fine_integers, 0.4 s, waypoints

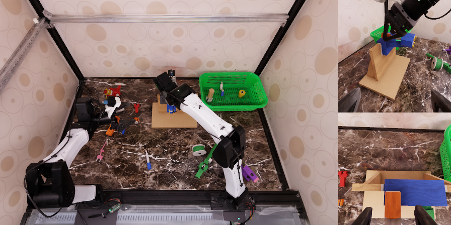R 441 -24 220, 64 1 -77, 2 -100 0, 53. L 341 167 223, 37 -91 -20, -92 -38 2, 90. Camera -89 -15 912, 53 0 -85, 0 -100 0
44055,-2404,22032,-29448,-239,-10744,5322,34073,16686,22324,16693,-11011,13480,9018

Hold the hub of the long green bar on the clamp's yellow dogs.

42592,-2346,24402,-29311,-155,-10928,5402,34066,16679,22357,16688,-11003,13550,8948
